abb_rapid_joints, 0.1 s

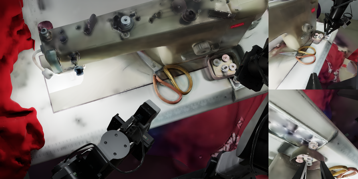R joints -42 93 59 -51 -12 95, 242 -408 53, 20 12 -97, -68 73 -5, 26. L joints -67 79 40 15 -6 -3, 182 -127 163, 44 -79 -42, -87 -49 0, 0. Camera 19 -36 989, 27 -9 -96, -30 -95 0
T_ROB_R: MoveAbsJ [-41.6,92.9,58.5,-51.0,-12.4,95.3], vmax, fine, tool0;
T_ROB_R: g_MoveTo 26.4;
T_ROB_L: MoveAbsJ [-67.3,79.0,39.8,14.9,-5.5,-3.3], vmax, fine, tool0;
T_ROB_L: g_MoveTo 0.0;

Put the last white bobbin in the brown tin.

T_ROB_R: MoveAbsJ [-43.4,91.7,60.8,-52.7,-16.0,108.7], vmax, fine, tool0;
T_ROB_R: g_MoveTo 25.6;
